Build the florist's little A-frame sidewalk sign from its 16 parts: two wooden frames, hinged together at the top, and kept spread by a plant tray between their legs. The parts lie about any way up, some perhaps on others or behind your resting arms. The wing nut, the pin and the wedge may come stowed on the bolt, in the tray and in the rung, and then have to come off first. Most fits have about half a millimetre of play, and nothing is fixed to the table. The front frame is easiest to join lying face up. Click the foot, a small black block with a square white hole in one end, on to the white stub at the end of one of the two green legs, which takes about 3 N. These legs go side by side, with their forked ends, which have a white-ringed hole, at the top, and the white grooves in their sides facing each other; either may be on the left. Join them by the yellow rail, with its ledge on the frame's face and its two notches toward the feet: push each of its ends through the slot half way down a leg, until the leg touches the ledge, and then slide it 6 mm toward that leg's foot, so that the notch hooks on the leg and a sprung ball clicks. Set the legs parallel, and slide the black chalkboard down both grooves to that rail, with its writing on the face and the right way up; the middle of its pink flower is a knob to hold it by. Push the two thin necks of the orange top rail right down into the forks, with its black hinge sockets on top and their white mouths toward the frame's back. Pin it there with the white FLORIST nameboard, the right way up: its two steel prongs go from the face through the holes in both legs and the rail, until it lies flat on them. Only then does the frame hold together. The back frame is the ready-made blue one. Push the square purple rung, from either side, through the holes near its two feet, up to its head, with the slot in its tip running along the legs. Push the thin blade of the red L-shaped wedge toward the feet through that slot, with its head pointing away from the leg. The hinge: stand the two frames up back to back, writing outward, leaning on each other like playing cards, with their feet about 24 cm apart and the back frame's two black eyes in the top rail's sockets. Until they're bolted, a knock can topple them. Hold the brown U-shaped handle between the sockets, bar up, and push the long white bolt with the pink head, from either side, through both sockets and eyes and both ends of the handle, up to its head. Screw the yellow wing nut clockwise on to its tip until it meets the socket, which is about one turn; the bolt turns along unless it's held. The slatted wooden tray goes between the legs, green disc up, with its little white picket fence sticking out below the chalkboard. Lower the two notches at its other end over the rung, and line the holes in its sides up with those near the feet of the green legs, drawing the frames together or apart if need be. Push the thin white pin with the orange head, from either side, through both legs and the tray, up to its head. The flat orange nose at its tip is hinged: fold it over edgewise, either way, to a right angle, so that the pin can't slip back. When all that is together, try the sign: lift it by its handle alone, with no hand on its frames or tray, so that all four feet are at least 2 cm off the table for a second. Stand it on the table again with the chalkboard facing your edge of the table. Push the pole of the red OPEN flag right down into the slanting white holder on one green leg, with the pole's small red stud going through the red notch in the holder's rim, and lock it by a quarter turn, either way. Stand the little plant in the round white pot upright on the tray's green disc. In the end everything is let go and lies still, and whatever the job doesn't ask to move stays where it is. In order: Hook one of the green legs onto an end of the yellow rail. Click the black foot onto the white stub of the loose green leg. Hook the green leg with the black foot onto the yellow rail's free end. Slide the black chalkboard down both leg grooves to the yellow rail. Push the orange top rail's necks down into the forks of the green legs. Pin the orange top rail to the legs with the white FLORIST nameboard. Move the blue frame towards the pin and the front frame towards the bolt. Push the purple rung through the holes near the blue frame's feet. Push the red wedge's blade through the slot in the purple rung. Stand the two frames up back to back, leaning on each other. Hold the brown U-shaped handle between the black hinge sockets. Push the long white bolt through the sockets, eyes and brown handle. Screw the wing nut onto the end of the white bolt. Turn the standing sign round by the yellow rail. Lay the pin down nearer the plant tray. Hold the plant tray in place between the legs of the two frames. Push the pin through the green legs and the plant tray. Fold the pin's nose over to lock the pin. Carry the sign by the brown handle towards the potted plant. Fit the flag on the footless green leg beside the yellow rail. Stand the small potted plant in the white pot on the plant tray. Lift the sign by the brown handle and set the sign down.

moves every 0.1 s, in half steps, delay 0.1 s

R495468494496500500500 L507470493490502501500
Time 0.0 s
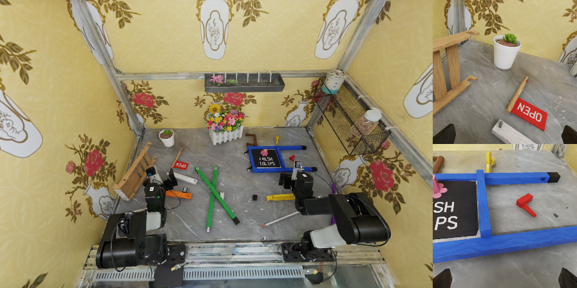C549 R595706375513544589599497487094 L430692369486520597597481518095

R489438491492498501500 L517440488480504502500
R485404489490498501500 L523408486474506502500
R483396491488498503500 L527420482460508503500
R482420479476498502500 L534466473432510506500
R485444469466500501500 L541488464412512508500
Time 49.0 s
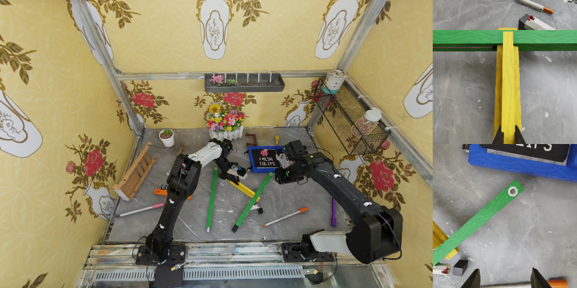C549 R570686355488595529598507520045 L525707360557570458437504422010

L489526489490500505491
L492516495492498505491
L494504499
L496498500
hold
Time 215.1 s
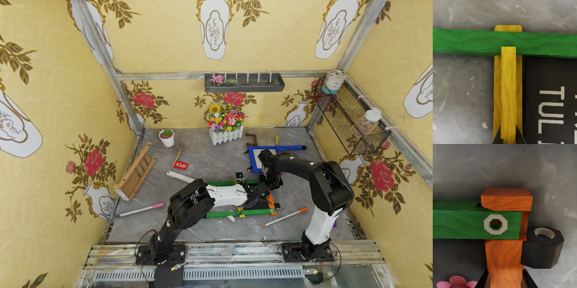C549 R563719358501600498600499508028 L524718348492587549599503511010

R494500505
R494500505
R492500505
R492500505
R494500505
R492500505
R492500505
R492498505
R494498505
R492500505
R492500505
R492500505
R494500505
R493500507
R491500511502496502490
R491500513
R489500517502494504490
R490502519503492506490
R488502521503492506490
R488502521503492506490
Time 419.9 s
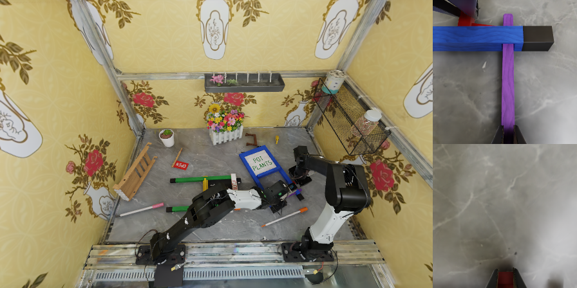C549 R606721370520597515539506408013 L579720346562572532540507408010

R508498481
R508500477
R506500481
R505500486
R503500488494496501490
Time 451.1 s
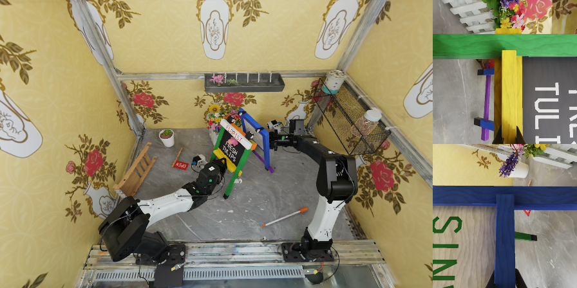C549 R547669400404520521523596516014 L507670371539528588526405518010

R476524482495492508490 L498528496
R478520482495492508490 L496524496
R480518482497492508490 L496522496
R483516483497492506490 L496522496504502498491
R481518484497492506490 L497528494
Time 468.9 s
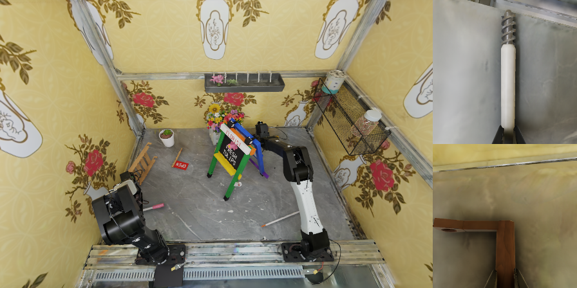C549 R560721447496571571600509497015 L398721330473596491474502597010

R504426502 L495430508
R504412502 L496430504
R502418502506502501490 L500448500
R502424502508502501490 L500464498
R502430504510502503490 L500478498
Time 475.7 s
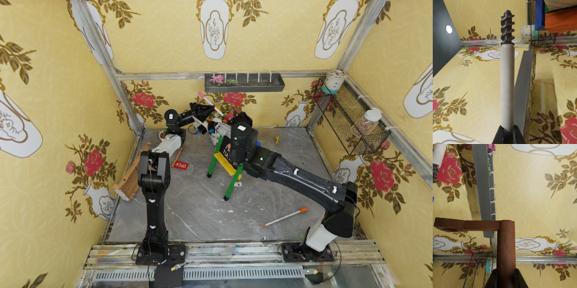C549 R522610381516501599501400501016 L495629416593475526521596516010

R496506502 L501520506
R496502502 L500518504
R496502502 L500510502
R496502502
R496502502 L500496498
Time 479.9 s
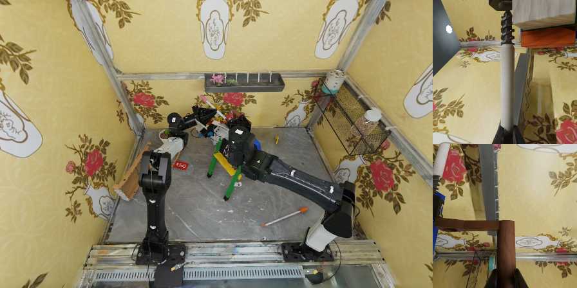C549 R522614380518502598501400501016 L498633414593475526522596516010

R494516501
R494512501
R494514499
R494514501
R492514501
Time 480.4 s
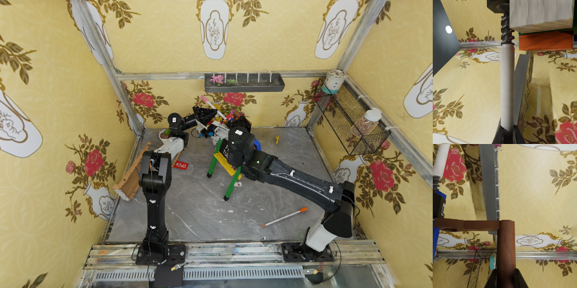C549 R522614380519501598501400501016 L498633414593475526522596515010

R492514501
R492512501
R492512501
R494512501
R494512501
R494512501
R494512501
R494512501
R494512501
R496512500
R496510500
R496510500
R496510500
R496510500
R496510500
R496510500
R494510503
R492508503
R492508503
R490508505
R488510505
R488510505
R488510505
R488510505
R490510503
R492510503
R490510503
R490510503
R490510503
R490510503
R490510503
R490510503
R490510503
R490510503
R490510503
R490510503
R490510503
R490510503
R490510503
R490506505
R489504507
R487504507
R487504509
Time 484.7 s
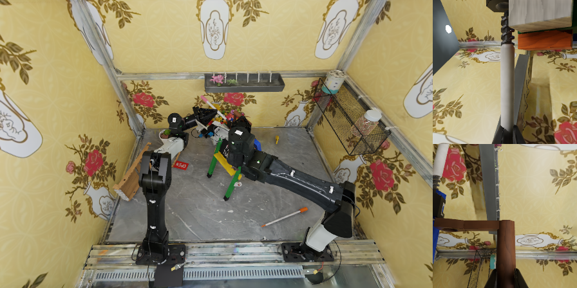C549 R522614380519502598501400502015 L498633414593475526522596515010

R487504509
R487506509
R487506511
R487506511
R487508511
R485510511
R487510509
R489510507
R490512505
R492514501
R492514501
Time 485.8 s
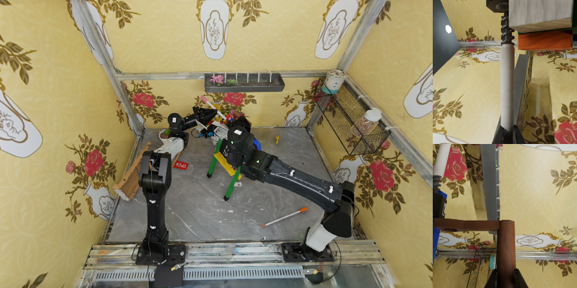C549 R522614380519502598501400502015 L498633414593475526522596515010

R492514501
R490514503
R490514503
R490514503
R490514503
R490514503
R490514503
R490514503
R490514503
R490514503
R490514503
R490514503
R490508503
R490502503
R490496503
R490490503
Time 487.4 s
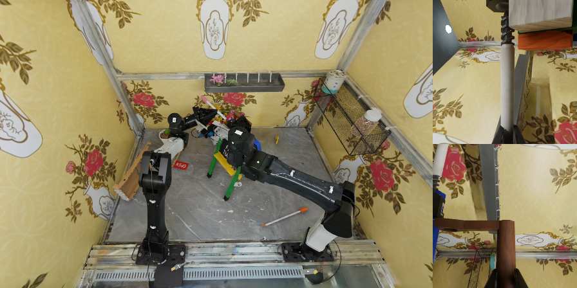C549 R522614380519502598501400502015 L498633414593475526522596515010

R490490503
R490490503
R492488503
R492488505
R492488505
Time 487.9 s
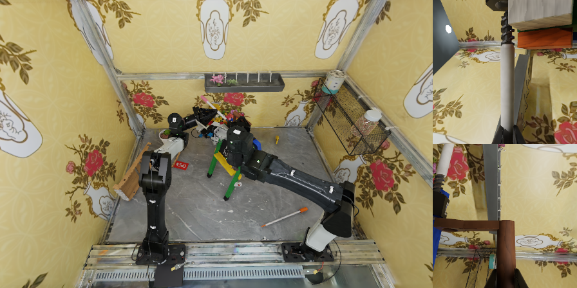C549 R522615380519503598499400503016 L498633414593475526522596515010

R494488505
R496488502
R498488502
R500488502
R502488502
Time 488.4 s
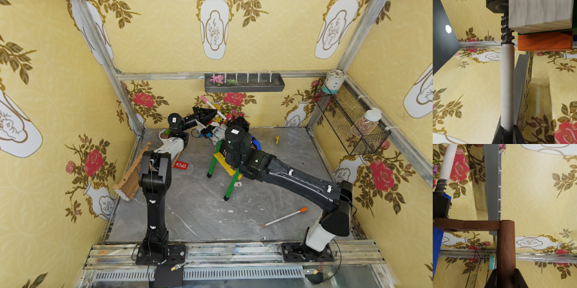C549 R520615380519504598498400504016 L498633414593475526522596515010

R510478499505500506490
R512476499505500508490
R510476499505500508490
R510484499505500508490
R508492499505500506490
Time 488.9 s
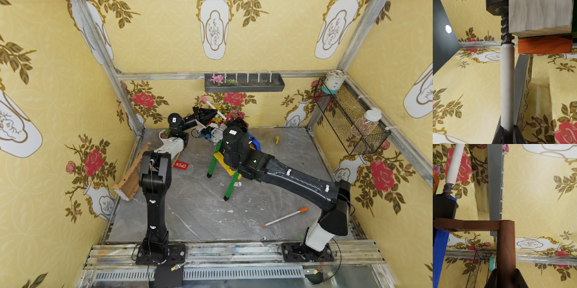C549 R520616380518504598497400504016 L498633414593475526522596515010

R508502499505500506490
R506510499
R506518497
R506520497
R508514497
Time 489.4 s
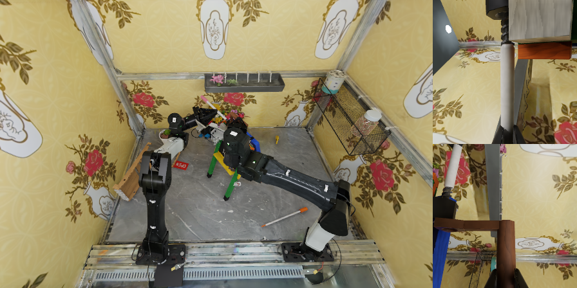C549 R519617381518503598500400503016 L498633414593475526522596515010

R508514497
R508518497
R508518497
R506514497
R508508497
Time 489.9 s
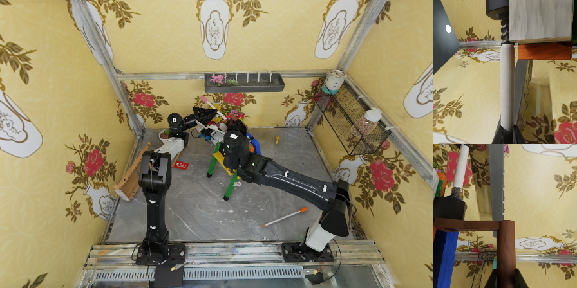C549 R519619381518502598500400502016 L498633414593475526522596515010

R508506497
R508506497
R508506497
R506504497
R506500499
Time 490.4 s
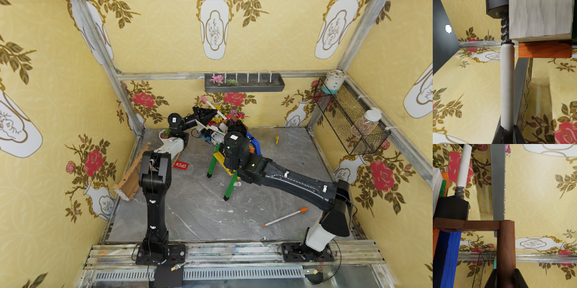C549 R519620380518502598500400502016 L498633414593475526522596515010

R504498500
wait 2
R504498504500504498490 L504500496
R506496505502506498490 L507500491
R506496505 L509500487498500502490
R506498503 L513494483
R504500504 L513492483
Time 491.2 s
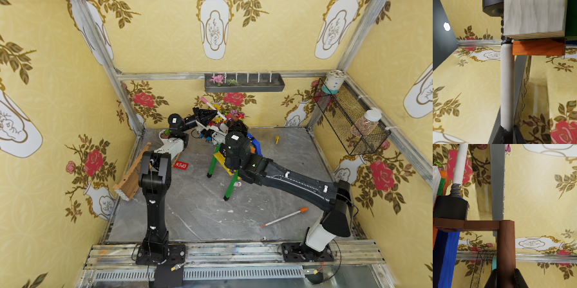C549 R520620380518502598499400502016 L498634414593476527522597513010

R502502504 L515492483
R502502504 L516494481504502504490
R502502504 L516494481504504504490
R502502504 L516492481506504503490
R500502504 L517492483506506503490
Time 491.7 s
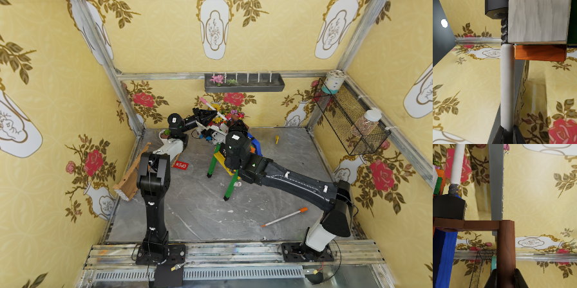C549 R520619380519501598499400501016 L498634413593477530521597512010

R498504502 L517492483506506503490
R498504502 L517492483506506501490
R498506502 L517492483506506501490
R496504502 L517492483506506501490
R496504502 L515494483506506501490
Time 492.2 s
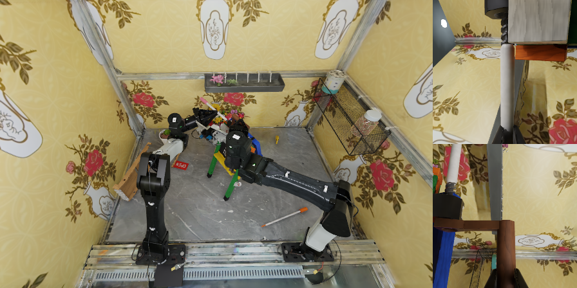C549 R521619381520501598500400501016 L498634413593477530521597512010

R496506502 L513494485504504502490
R494504503 L513494485504506502490
R494504503 L511494487504506502490
R494504503 L511496487502506502490
R494502503 L511496489502506502490
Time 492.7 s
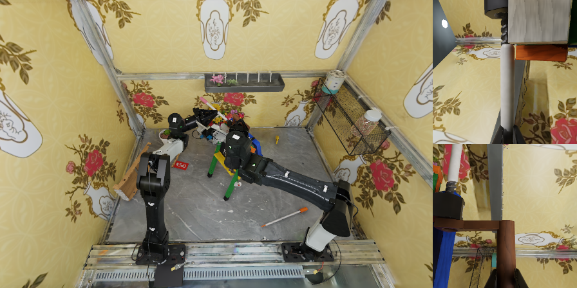C549 R521619380521501598500400501016 L499633413592476530520597513010

R494502503 L511496489502506502490
R494502501 L509496489502506502490
R494502501 L509496489
R494502501 L509496489502506502490
R494502501 L509496489502506502490
R494502501 L509496489502506502490
R494502501 L509496489502506502490
R496502500 L509496489502506502490
R496502500 L509496489502506502490
R496502500 L507492493504506502490
R496502500 L506490499506508501490
R496502500 L504488502506508501490
R496502500 L502486502506508501490
L495498508504504498490
L483500517503498490490
R504498498 L474502526503492486491
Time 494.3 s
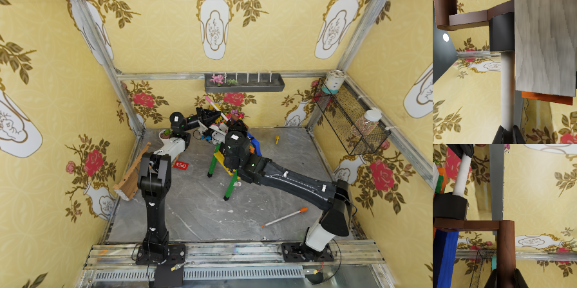C549 R520620381520501598499400502016 L503632409595478521519597515010

R506498497 L474502526505490484490
R506498497 L478504526499490492490
R504498498 L482504526494490503490
R504498498 L484504525489490509491
R504498498 L486500527485490515491
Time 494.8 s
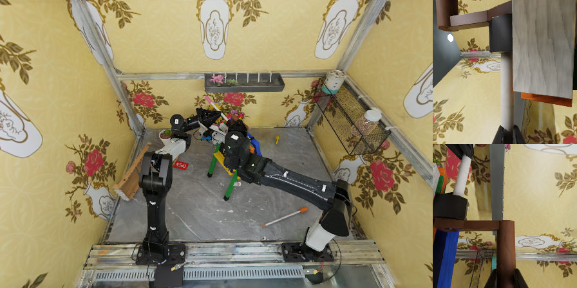C549 R520620381520501598499400502016 L503632409595476521521596516010

R504498500 L484500523489490509490
R504498500 L482498524494490501490
R504498500 L478498520501488490490
R504498500 L477500516506490481490
R504498498 L479502516504490482490
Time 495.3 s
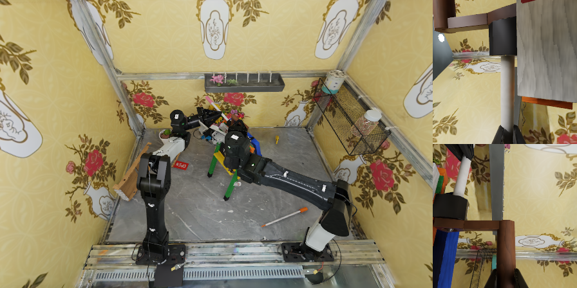C549 R520620381520501598499400502016 L503632408596480521517598514010

L481502518503490486490
L484502519499490492490
L484502519496490498490
L482502522496490498490
L482502522496490498490
